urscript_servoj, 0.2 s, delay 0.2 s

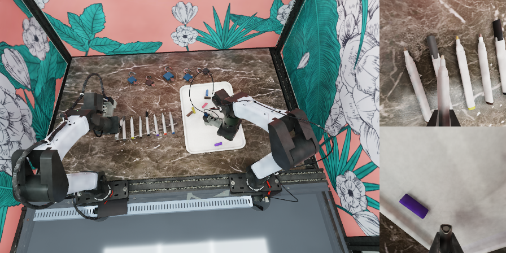R joints 26 83 48 -57 1 -31, 194 -215 40, -3 -2 -100, 83 -56 -2, 11. L joints -8 71 39 -37 11 -3, 256 254 62, 32 -20 -93, -8 -98 19, 11. Camera -193 -45 888, 47 -1 -88, -6 -100 -2
servoj([0.4566, 1.4563, 0.8320, -0.9882, 0.0112, -0.5413]) # right
rq_move(225) # right
servoj([-0.1389, 1.2392, 0.6782, -0.6472, 0.1869, -0.0581]) # left
rq_move(224) # left

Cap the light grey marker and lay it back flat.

servoj([0.4542, 1.4316, 0.8500, -1.0006, 0.0058, 0.1828]) # right
rq_move(255) # right
servoj([-0.2426, 1.3377, 0.8051, -0.7010, 0.3683, -0.0286]) # left
rq_move(255) # left
